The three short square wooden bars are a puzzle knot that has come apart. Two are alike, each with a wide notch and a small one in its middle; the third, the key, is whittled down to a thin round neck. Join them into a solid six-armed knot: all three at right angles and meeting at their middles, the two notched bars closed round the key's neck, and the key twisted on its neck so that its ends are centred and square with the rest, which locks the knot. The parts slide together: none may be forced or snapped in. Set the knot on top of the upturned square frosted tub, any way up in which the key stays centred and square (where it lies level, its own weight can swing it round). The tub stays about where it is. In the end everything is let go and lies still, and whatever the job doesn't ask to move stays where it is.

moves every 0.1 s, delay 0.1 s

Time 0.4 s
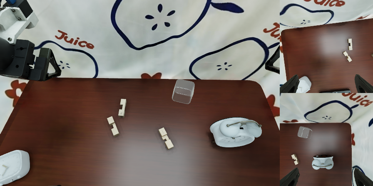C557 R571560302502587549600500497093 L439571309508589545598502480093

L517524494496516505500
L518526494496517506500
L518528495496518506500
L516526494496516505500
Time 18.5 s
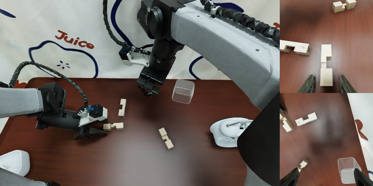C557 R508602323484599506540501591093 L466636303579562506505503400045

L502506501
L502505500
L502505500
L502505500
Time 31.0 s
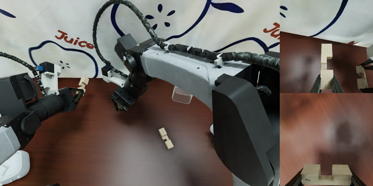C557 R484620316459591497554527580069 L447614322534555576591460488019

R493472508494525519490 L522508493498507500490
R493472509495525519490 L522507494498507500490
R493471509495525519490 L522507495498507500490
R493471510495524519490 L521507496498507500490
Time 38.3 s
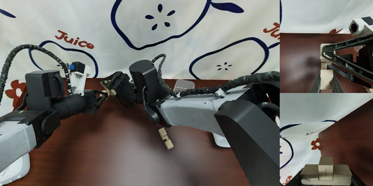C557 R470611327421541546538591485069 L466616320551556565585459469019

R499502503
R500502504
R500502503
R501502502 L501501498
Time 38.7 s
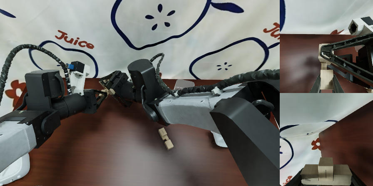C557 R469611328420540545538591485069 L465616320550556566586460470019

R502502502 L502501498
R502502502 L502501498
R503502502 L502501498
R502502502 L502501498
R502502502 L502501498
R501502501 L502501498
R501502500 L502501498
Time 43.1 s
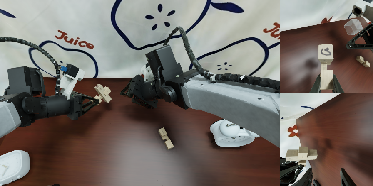C557 R487613318431569521569572491047 L459616315568556547572460444019

R529505461488480479500 L496500489499513499490
R532509461487481478500 L496500487499513498490
R534514461486481476500 L496499487498514498490
R535515462485482476500 L497499487498514498490
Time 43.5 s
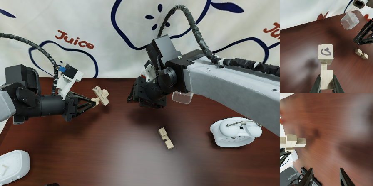C557 R494612312443582506582557501045 L457616313572557540566461436019

R536513462486482476500 L497498487498513498490
R536510462486482476500 L498499485498513497490
R536508463487482475500 L497499485498513497490
R536507464487482475500 L497498485497513496490
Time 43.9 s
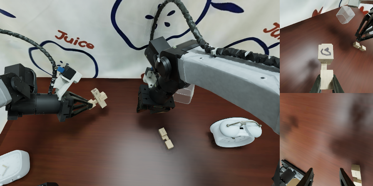C557 R502616306462592492591539512045 L455617312576557532559463428019

R535506463487482475500 L497497485497512496490
R535505461486482475500 L497497484497512496490
R535503462486483475500 L498497483496512496490
R533502466486483475500 L497498483496512496490
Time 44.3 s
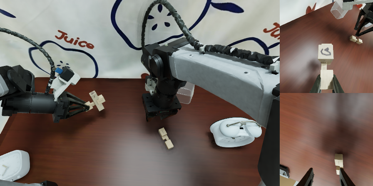C557 R509619300485597481595520526045 L453617311579557524550463422019

R531502470486483475500 L497498483495512497490
R522503479489487481500 L496499482495512498490
R515504486491492486500 L496499483494511498490
R510502491492496491500 L497499483494510498490
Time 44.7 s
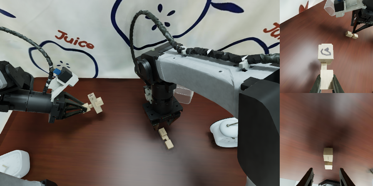C557 R514623297506596474592505539045 L451616309581556516541465416019

R506500493493498494500 L498499484493508498490
R504499492493499495500 L498499484493507498490
R504498491493500495500 L498498485492506498490
R503498492494500496500 L498499486492506498490
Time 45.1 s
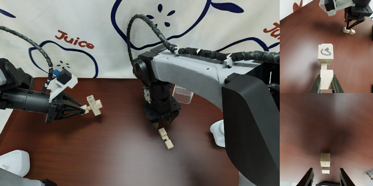C557 R514625299509596474591502541045 L450617308582556511535466413019

R503498492494500496500 L498499486492505498490
R504497490494500496500 L499499486492504497490
R504496489494500496500 L499498487492503497490
R505495488494500496500 L500498488492502497490
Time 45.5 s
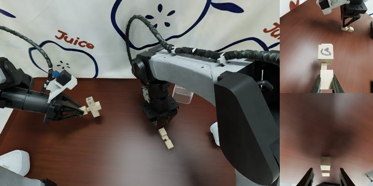C557 R513626300510596473591502541045 L450617307582557508532466412019

R505494488494500496500 L500498489492502497490
R505494488494500496500 L500498490492501497490
R505495487494500496500 L500498490491501497490
R505495487494500496500 L501498490492501498490
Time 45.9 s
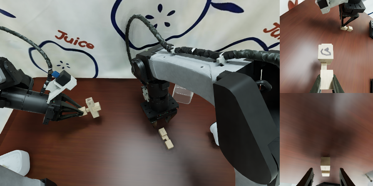C557 R513626300510596473591502541045 L450617307582556507531466411019

R505496488494500497500 L502497491494501498490
R504497491496501497500 L502497493496500499490
R502498495498501498500 L501498496
R501499497 L501499499
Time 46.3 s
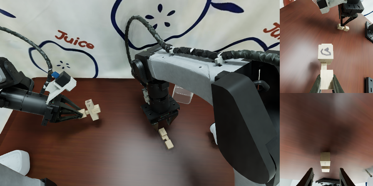C557 R514625297513594469591501541045 L450617304583555503530460413019

hold
hold
hold
hold
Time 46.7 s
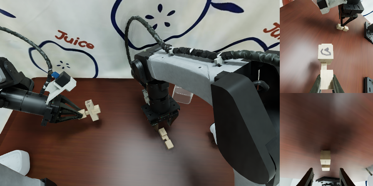C557 R514625297514594468591501541045 L450616304583555502530459414019

R500505500
R500510499
R500514498
R500516497
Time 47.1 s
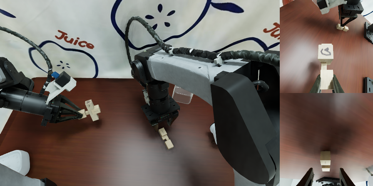C557 R514625297514594468591501541045 L450616304583555503530459414019

R500516498
R499515499
R499515499
R499514499
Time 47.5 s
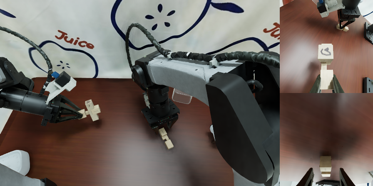C557 R515629296514594468591500541045 L450616304583555503530459414019

R500513499
R500510500
R500507500
R500506500
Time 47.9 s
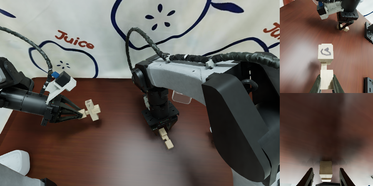C557 R515631296514594469591500541045 L450617304583555503530459414019

R500505499
R500505499
R500504499
R500503499
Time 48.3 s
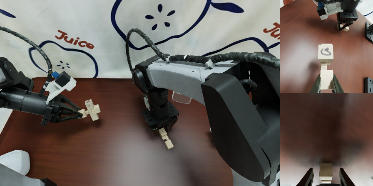C557 R515632296514594469591500541045 L450617304583555503530459414019

hold
hold
hold
hold
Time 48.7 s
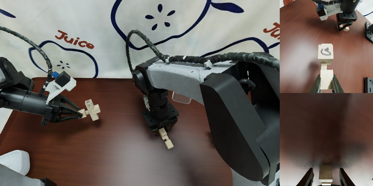C557 R515633295514594469591500541045 L450616304583555503530459414019

R500499500499500501460
R500499500499500501460
R500499500500500500477
R500500500500500500483
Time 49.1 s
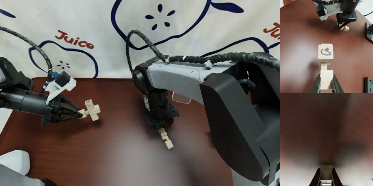C557 R515633295514594469591500541019 L450616304583555503530459414019

R500500500500500500483
R500499500500499500483
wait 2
R500485500 L503499499500502499490
R500470500 L506499499500503499490
R497464502503496502490 L508500498500504499490
R494462503508492504490 L510500497500505499490
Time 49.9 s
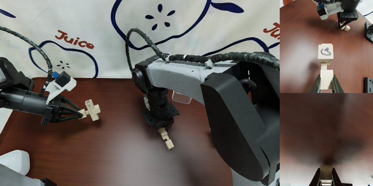C557 R515630296514594468591500541019 L450616304583555503530459414019

R493467502513486507490 L511500497500505499490
R492471503517482508490 L511499497500505499490
R493477505518480509490 L510499497500505500490
R491482509520479509490 L510499497500505500490
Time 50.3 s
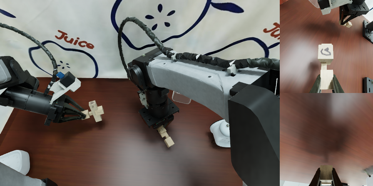C557 R513623294512597478586501551019 L453617304583555499526459413019

R489484513521479510490 L510499497500505500490
R487484514523479511490 L511499497500505499490
R486483515523478511490 L510499497500505499490
R485482516524478512490 L510499497500505499490
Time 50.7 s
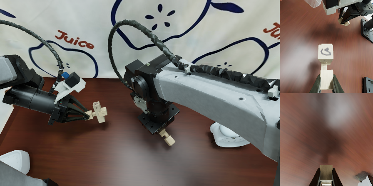C557 R512620293507600495574498567019 L456617303583555495522459411019

R483481517524478512490 L510499497500505500490
R483481518524478512490 L511499497500506500490
R481479518525478512490 L509499498500505499490
R481479518525478512490 L507499498500504499490
